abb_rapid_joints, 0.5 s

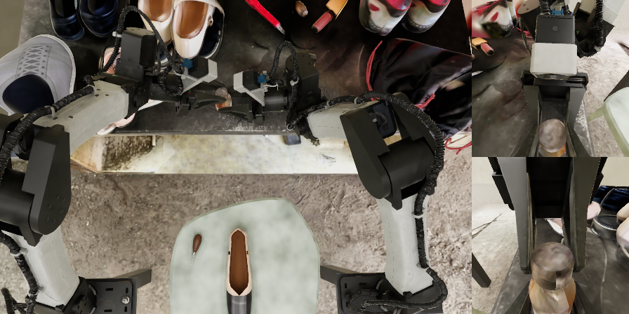R joints 22 141 74 45 -65 -21, 415 21 525, 2 99 -16, 100 -2 1, 37. L joints -17 125 77 -3 62 47, 414 29 573, 3 -93 -36, -100 -3 1, 26. Camera 110 4 1251, 24 -1 -97, -2 -100 1
T_ROB_R: MoveAbsJ [22.0,140.8,73.6,44.6,-65.1,-21.0], vmax, fine, tool0;
T_ROB_R: g_MoveTo 36.6;
T_ROB_L: MoveAbsJ [-16.9,125.1,77.4,-3.0,61.9,46.7], vmax, fine, tool0;
T_ROB_L: g_MoveTo 25.7;

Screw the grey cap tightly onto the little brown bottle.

T_ROB_R: MoveAbsJ [22.0,140.8,73.4,44.8,-65.0,-20.9], vmax, fine, tool0;
T_ROB_R: g_MoveTo 26.0;
T_ROB_L: MoveAbsJ [-16.6,124.9,78.2,-4.6,61.3,47.0], vmax, fine, tool0;
T_ROB_L: g_MoveTo 40.7;
